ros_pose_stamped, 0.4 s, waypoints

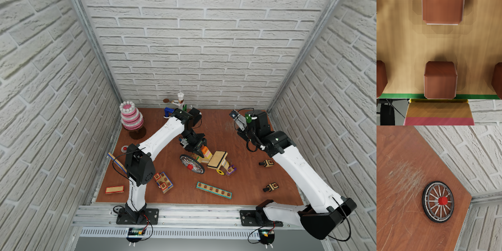R 351 -214 315, 82 -10 -56, 39 -61 69, 42. L 244 -15 213, -35 -57 -74, 84 -54 2, 31. Camera -115 67 889, 62 0 -79, 1 -100 1
right_pose: {position: {x: 0.3513, y: -0.2137, z: 0.3154}, orientation: {x: 0.804, y: 0.365, z: 0.400, w: 0.247}}
right_gripper: {position: 0.0423}
left_pose: {position: {x: 0.2441, y: -0.0152, z: 0.2134}, orientation: {x: 0.821, y: 0.443, z: -0.312, w: 0.182}}
left_gripper: {position: 0.0307}

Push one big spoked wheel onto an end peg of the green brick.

right_pose: {position: {x: 0.3797, y: -0.2571, z: 0.2916}, orientation: {x: 0.850, y: 0.347, z: 0.353, w: 0.184}}
right_gripper: {position: 0.0424}
left_pose: {position: {x: 0.2516, y: -0.0121, z: 0.2053}, orientation: {x: 0.871, y: 0.424, z: -0.198, w: 0.150}}
left_gripper: {position: 0.0000}
